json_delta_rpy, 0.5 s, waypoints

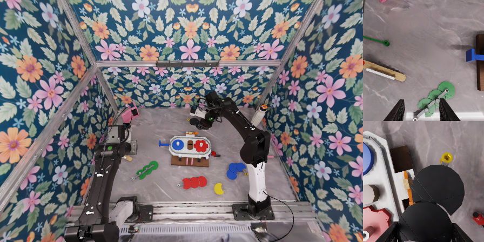R 444 -64 169, 18 42 -89, 93 -36 2, 59. L 269 314 212, 57 0 -82, 0 -100 0, 41. Camera -119 62 883, 64 -1 -77, -1 -100 0

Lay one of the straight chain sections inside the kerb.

{"right": {"position": {"x": -57.5, "y": 36.8, "z": -20.7}, "rotation": {"roll": 3.7, "pitch": 0.3, "yaw": 34.6}, "grip": 0.56}, "left": {"position": {"x": -0.1, "y": -0.2, "z": 0.1}, "grip": 0.45}}
